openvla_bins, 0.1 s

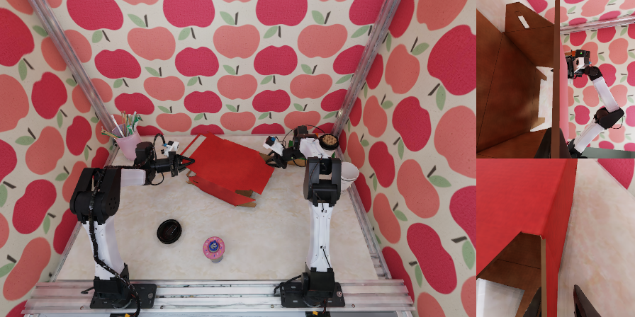R 130 10 1032, -78 26 58, 26 -70 66, 28. L -193 14 946, 95 -12 27, 16 -55 -82, 3. Camera 861, -2 -65 -76

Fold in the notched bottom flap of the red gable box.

138 127 120 125 134 137 60 128 128 128 128 128 128 0
